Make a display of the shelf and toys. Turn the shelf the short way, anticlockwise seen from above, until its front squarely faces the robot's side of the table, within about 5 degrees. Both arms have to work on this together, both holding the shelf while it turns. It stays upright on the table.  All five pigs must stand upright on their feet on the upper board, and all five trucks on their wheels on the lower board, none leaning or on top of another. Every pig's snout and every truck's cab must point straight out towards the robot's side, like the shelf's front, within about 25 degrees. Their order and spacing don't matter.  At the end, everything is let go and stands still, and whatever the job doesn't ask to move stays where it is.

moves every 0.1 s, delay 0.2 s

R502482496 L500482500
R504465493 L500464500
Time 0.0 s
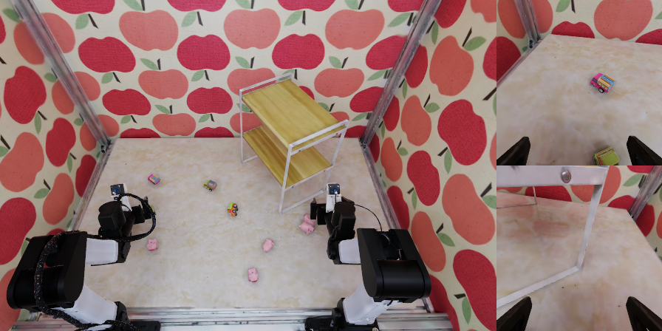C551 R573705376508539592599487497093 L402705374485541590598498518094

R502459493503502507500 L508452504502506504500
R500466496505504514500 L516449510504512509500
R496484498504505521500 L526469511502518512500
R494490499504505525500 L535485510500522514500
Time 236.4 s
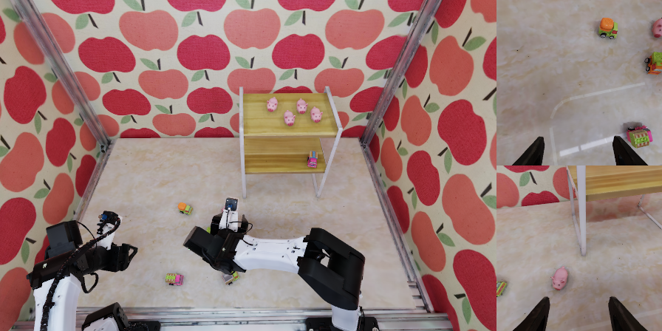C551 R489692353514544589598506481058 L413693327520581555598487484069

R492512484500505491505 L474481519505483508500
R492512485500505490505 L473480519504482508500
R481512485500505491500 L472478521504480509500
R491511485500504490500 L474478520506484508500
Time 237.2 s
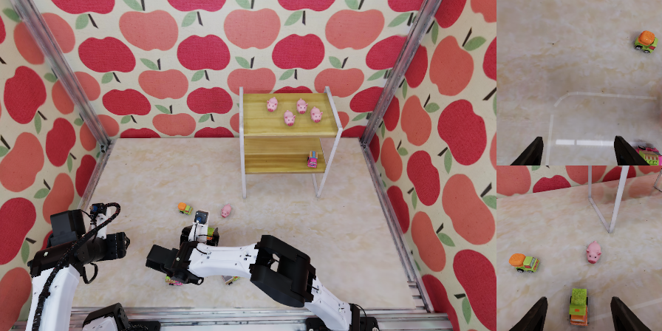C551 R468700346516547587597508477063 L405692330501586551599492512069

R511524490501502488500 L466474522506480509500
R516522494501502488500 L466475522506482508500
R515514497502501489500 L472476519506486508500
R515507497502501490500 L474477518507490508500
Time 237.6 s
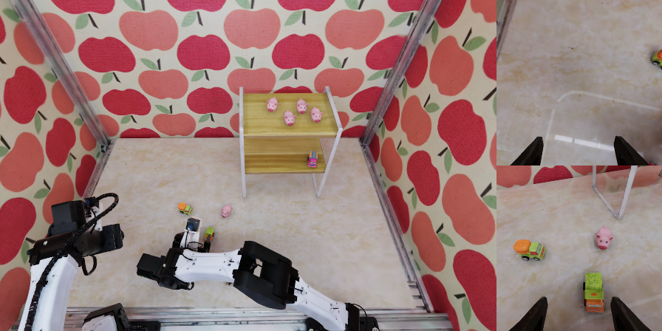C551 R464708344518548586597507476063 L400689334492587548596495526069

R515503497502501490500 L475478517507493507500
R515502497502501490500 L475478517507494507500
R515502497502500490500 L476478517508496507500
R515502497502500490500 L478478517508497507500
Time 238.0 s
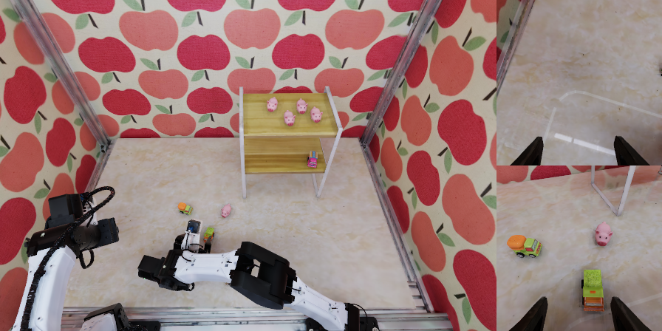C551 R464709344518548586597507476063 L397688335488587547595496531069

R515502497502500490500 L479478517508498507500
R516502496502500489500 L480478518508499507500
R517502496501500489500 L482479517508499507500
R517502496501500488500 L485480515508499506500
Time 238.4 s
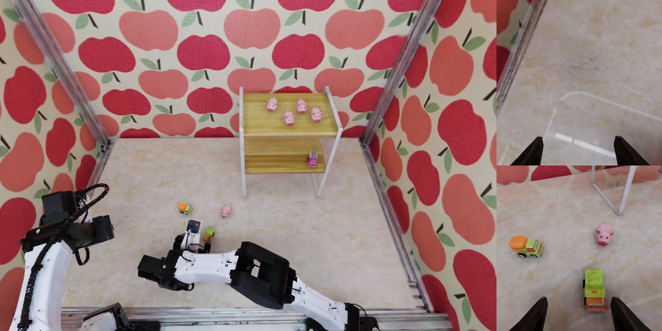C551 R463709344518548586597508476063 L393687336486587547594497534069

R517502496501500488500 L487481514508500506500
R517502496501500489500 L488481514507499506500
R517502496501500489500 L488481514507499506500
R517502496501500489500 L488481514507499506500
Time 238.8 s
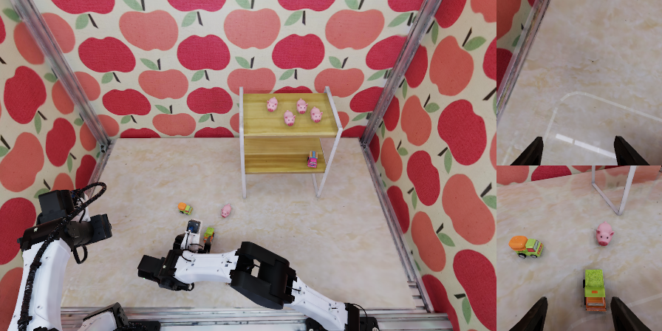C551 R463709344518548586597508476063 L392686337486587547594497534069

R517502496501500488500 L489482513507499506500
R517502496501500488500 L489483512507499506500
R515501497502500489500 L489483512507499506500
R515501497502500490500 L489483512507499506500
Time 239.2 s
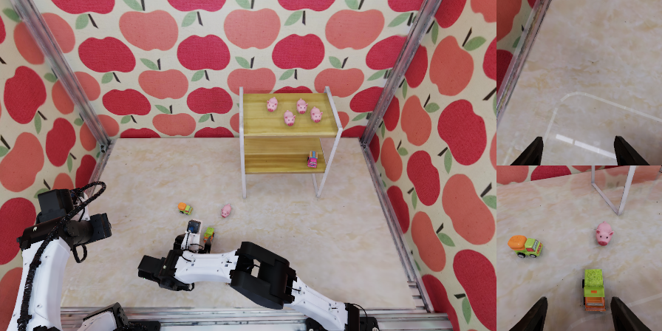C551 R464710344518548586597508475063 L392686337486587547594497534069

R515501497502500490500 L489483512507499506500
R514501497501500490500 L489483512507499506500
R513500497502500490500 L490484511507499506500
R513500497502500491500 L491488508505499505500
R513500497502500491500 L494493504503499503500
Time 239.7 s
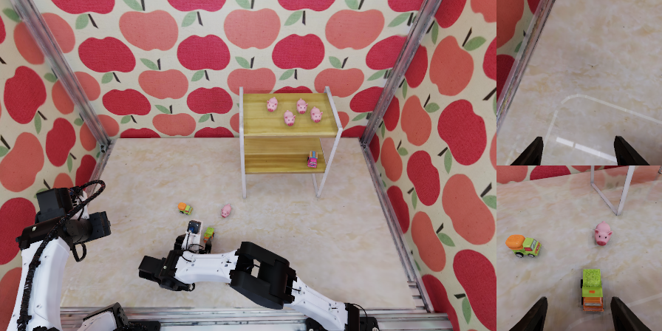C551 R464710344518548586597507475063 L391683339485585551594497533069

R513500497502500491500 L495495501501499502500
R513500497502500490500 L496496501
R513500497502500490500 L496496501
R512500497501500492500 L497498500
